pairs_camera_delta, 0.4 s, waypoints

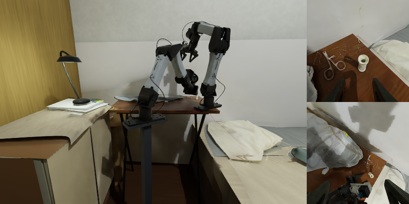R 255 -324 1102, -25 75 61, 86 -12 49, 92. L 321 -67 1120, 54 34 77, 78 14 -61, 47. Camera 262, 0 -97 -24

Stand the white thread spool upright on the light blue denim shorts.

L: position x=+36 y=+17 z=+35 rotation rx=-0.2 ry=+0.5 rz=+0.3 grip=-1
